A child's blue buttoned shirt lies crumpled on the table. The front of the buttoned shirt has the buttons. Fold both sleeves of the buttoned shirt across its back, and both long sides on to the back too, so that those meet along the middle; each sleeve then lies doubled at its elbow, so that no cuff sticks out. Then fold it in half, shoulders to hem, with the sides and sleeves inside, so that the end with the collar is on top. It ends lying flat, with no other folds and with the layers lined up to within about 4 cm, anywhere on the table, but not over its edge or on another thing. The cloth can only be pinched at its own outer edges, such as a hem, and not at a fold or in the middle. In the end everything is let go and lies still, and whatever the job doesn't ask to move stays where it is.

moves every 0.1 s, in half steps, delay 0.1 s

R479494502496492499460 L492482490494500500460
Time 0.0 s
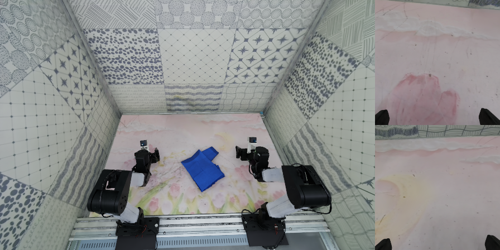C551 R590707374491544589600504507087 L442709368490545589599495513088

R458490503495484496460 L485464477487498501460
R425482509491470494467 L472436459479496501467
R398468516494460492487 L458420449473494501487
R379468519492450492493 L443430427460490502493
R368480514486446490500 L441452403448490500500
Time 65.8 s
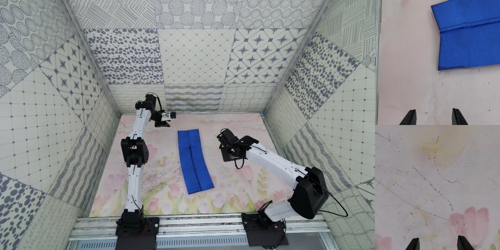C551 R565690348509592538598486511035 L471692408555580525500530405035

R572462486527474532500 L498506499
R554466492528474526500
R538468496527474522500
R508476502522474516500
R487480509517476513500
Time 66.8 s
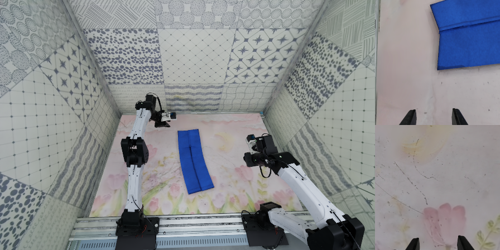C551 R581686344493587549598498518035 L471692408555580525500530404035

R489488509509494505500
R495492505505498504500
R499496504
hold
hold
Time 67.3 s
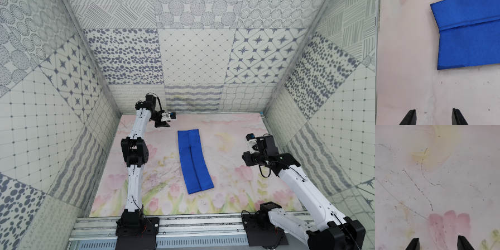C551 R579684345488584552598500521035 L471692408555580525500530404035

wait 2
L522504502496500493500
L544508506492498485500
L578516509486494474500
L605532512479494461500
L634564509469496452500
L645586508462496448500
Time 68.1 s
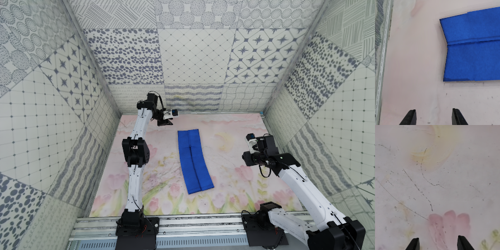C551 R580684345488584552598500521035 L480690410563573526508527404035

L632600509459494452500
L614600508461494454500
L589590508467494462500
L569584506473496470500
L549564503481498478500
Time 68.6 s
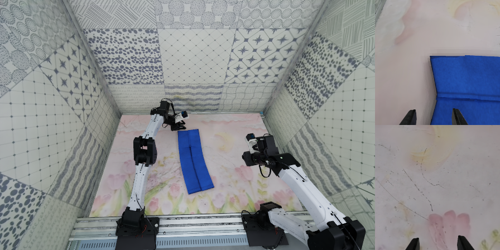C551 R580684345488584552598500521035 L497704412576562517516507402035

L535546499486502484500
L528536495489504489500
L525532492492504492500
L523532492491504494500
L523530490493506494500
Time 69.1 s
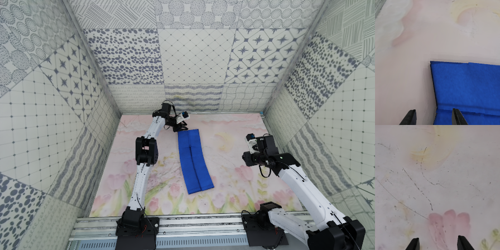C551 R580685345489585552598500521035 L500707413580559516518502402035

L521526491493506494500
L514520493497504497500
L507506498
L500494500
L498494501
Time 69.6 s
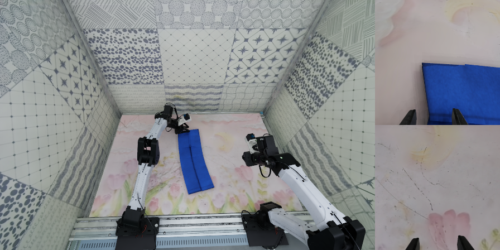C551 R580685345489585552598500521035 L503711412581557512516498401035

L496494501
L496496501
L496496499
L496496499
L498494501
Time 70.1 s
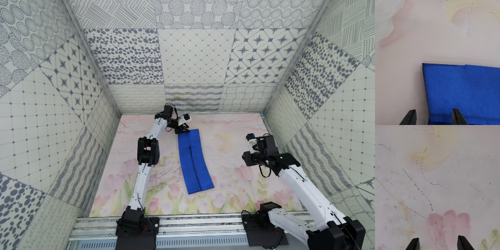C551 R580684345489585552598500521035 L503712411581557512516498401035

L497486503
L499484504
L499484504
L499484504
L499484504
L499484504
L499486504
L499488504
L499492502
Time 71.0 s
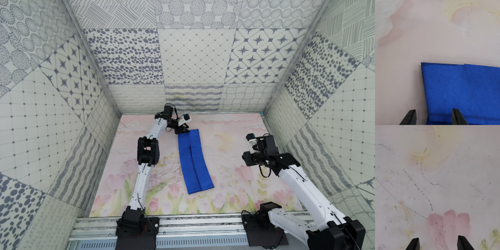C551 R580684345489585552598500521035 L503711412581557512516499401035

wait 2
L499504498
L501504498
L500512500
L500520500
L499540498
L501562498
L501564498
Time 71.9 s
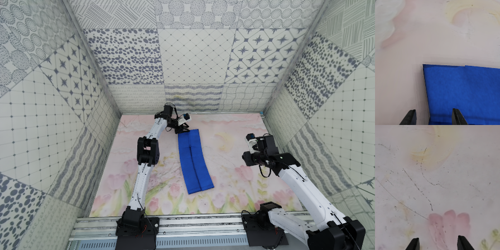C551 R580684345489585552598500521035 L503713411581557512516498401035

L499552502
L501538504
L500536500
L501534498
L499534496
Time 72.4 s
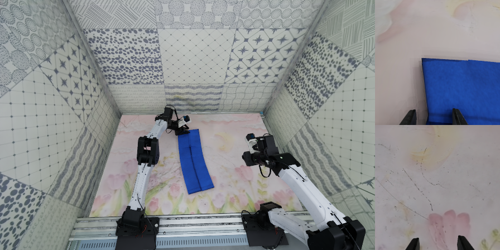C551 R580684345489585552598500521035 L503715412582556513516500401035

L500534494496500501465
L500534494496500501465
L499528496496500501487
L499522496496500501489
L499522496495500503489
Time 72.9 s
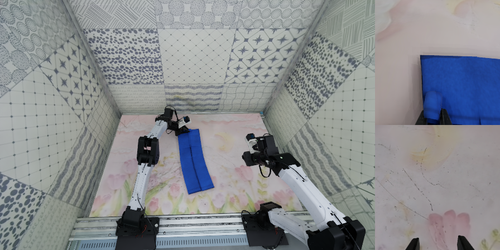C551 R580684345489585552598500521035 L503717412582556514516501401012

L499522496496500501489
L499522496
L499520496
L500520494
L500518494
L499518496
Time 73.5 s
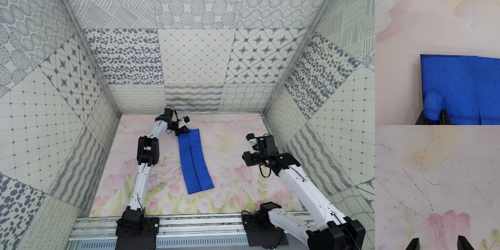C551 R580684345489585552598500521035 L503717412582556514516501401012

L500516494493500502490
L500516494493500502490
L499516496
L497514497
L497512497
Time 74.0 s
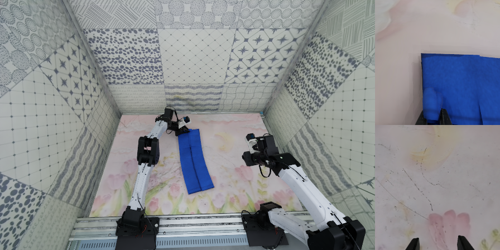C551 R580684345489585552598500521035 L503718412582556513516501401012

L497512495
L499510496
L499512496
L499494496499498502490
L498478493
L497430489503494503490
L498382485507490506490
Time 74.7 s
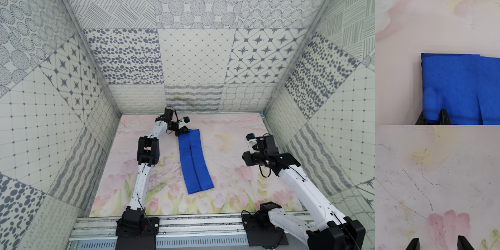C551 R580684345489585552598500521035 L503718412582555513516500401012

L502340469517492507490
L510300461534494505490
L521274452548498500490
L526268449558498499490
L527286437561498498490
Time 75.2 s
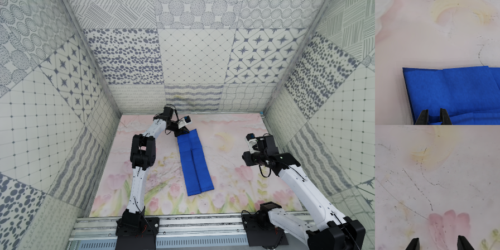C551 R580684345489585552598500521035 L504699398577561517518505402012

L527310424559498497490
L525330414558498499490
L527336410559496497490
L527350402561496496490
L528360396562496494490
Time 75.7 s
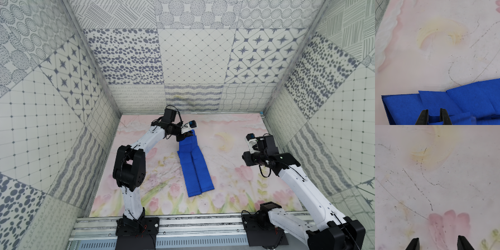C551 R580684345489585552598500521035 L508682378575561526514524404012

L527384391562494494490
L527402391560494493490
L525422391560492491490
L524430395561490490490
L522452404559490487490
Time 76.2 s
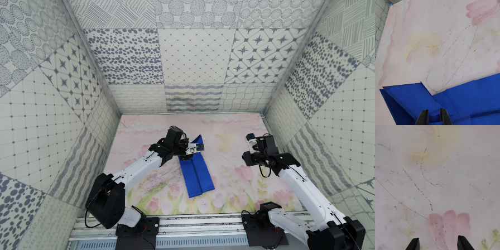C551 R580684345489585552598500521035 L514679345573558537506548412012

L521466415560488485490
L519486431559486483490
L518496441560486479490
L518504457557484474490
L520504470554484469490
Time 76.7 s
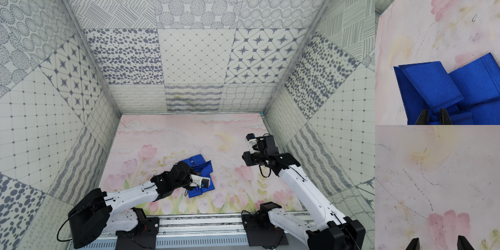C551 R580684345489585552598500521035 L517699320569556545496566425012

L526506486545484465490
L531514494535484462490
L531486506528486458490
L528474505519490460490
L516472500510496472490
